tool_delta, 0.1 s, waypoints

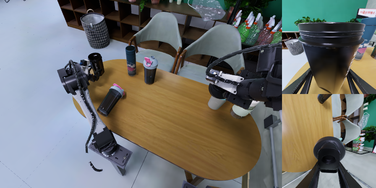R 311 362 316, 9 74 66, 42 -63 65, 41. L -304 614 719, 48 1 88, 88 0 -48, 77. Camera 714, 0 78 63, 100 0 0

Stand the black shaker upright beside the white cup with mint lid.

R499500500500499501459 L498500500500500498471
